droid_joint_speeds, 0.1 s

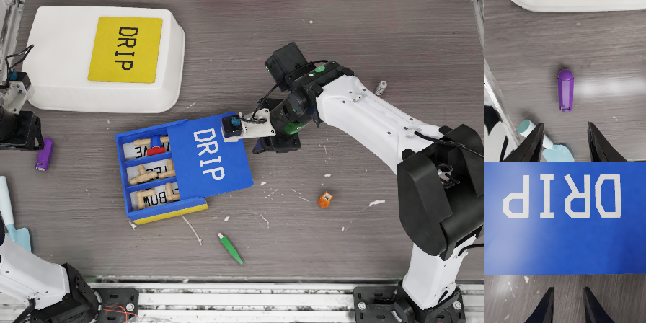R joints 32 113 82 -48 -28 -69, 305 -24 74, -8 50 -86, 97 22 4, 30. L joints 23 102 78 -65 0 27, 300 428 86, 0 0 -100, -6 -100 0, 48. Camera -8 -7 851, 33 1 -94, 0 -100 -2

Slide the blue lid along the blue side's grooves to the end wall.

[0.00, 0.01, 0.01, 0.00, 0.00, 0.01, 0.68, 0.00, 0.00, 0.00, 0.00, 0.00, 0.00, 0.48]
